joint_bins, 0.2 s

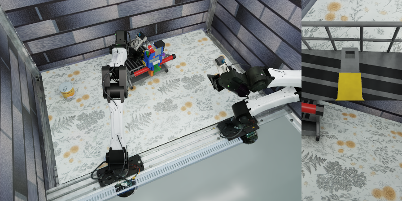R joints 71 33 39 -59 61 34, 184 -230 221, 92 0 -40, 10 -97 23, 59. L joints -21 137 120 -29 35 34, 538 -5 123, 32 -74 -59, -93 -37 -5, 29. Camera -344 303 955, 55 -22 -81, -38 -92 0

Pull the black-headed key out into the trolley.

129 129 129 126 129 131 163 128 129 127 129 128 128 52
